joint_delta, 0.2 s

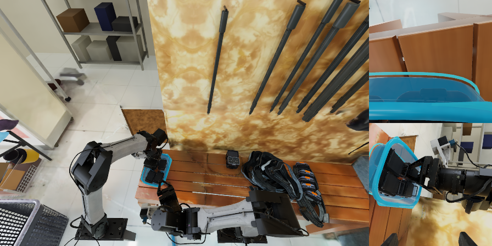R joints 90 86 40 7 57 -56, 142 34 149, 84 42 -34, 31 15 94, 62. L joints -34 114 79 -54 0 -111, 305 107 29, 1 0 -100, 98 -22 1, 61. Camera -77 -63 846, 64 1 -77, 1 -100 0

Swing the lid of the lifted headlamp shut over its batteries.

R500500500500500500501 L499507502499501499490
